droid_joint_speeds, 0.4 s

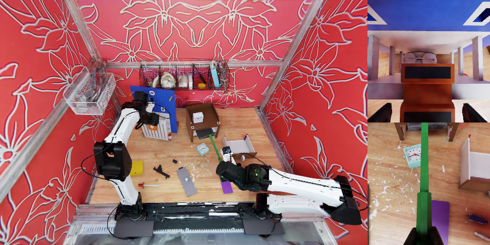R joints 69 57 43 -49 34 48, 170 -131 157, 66 14 -73, 21 -98 1, 16. L joints -5 102 96 -56 3 6, 432 257 211, 46 -10 -88, -20 -98 1, 78. Camera -153 63 862, 66 0 -75, -1 -100 -1

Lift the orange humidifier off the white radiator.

[0.00, 0.00, 0.00, 0.00, 0.00, 0.00, 1.00, 0.00, 0.00, -0.01, 0.01, 0.00, 0.00, 0.59]
